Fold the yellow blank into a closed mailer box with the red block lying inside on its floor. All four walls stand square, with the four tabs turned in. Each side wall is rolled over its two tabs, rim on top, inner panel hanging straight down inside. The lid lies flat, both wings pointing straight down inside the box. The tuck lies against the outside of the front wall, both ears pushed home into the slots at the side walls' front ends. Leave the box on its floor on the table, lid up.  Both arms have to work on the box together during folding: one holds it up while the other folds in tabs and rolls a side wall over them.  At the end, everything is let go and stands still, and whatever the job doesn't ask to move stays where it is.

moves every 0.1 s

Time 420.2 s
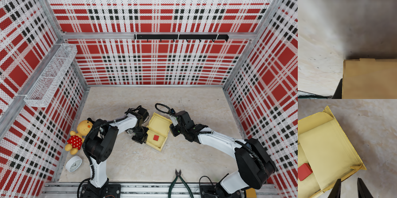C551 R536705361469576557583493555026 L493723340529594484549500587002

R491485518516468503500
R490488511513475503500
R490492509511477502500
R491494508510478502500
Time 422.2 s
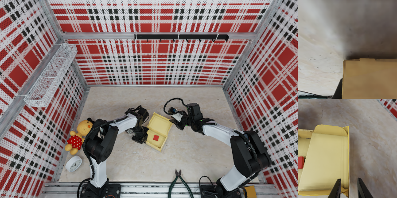C551 R535702370439564547546481587026 L493723340529594484549500587002

R501497501
R502499500
hold
hold
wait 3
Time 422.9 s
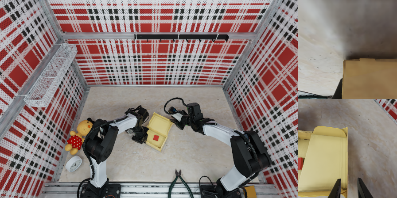C551 R535702371439563547546480586026 L493723340529594484549500587002

hold
hold
R501502499
R501502498
R501502498
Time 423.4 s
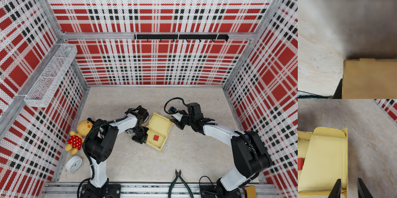C551 R535701371439563548546480586026 L493723340529594484549500587002

R501502499
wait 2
R494511504
R489518508499501500500
R485523510
